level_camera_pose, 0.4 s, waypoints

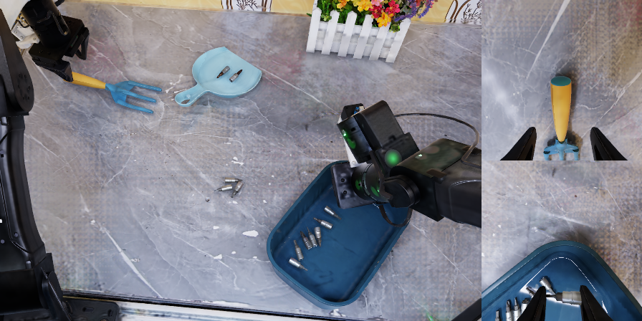R 178 639 354, -8 88 48, 98 -2 20, 33. L -349 667 645, 4 99 10, 32 -11 94, 55. Camera 726, -1 85 53, 100 1 0
R544660338492588548598498520033 L413667411504599510532489594055

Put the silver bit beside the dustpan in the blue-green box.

R543667338489589544597500525000 L413667411504599510532489594056
